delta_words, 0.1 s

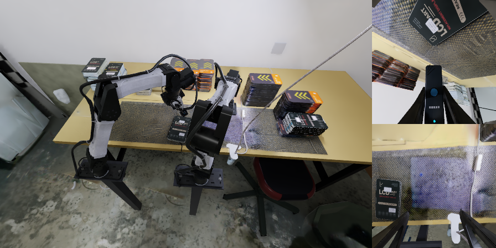R 166 588 553, 3 93 35, 99 1 -12, 91. L -72 581 628, -13 87 47, -83 17 -54, 31. Camera 737, 0 78 63, 100 0 0

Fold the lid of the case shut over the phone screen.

R right 0 tipaway 0 open 1 L right 3 down 8 near 2 tipaway 0 close 6
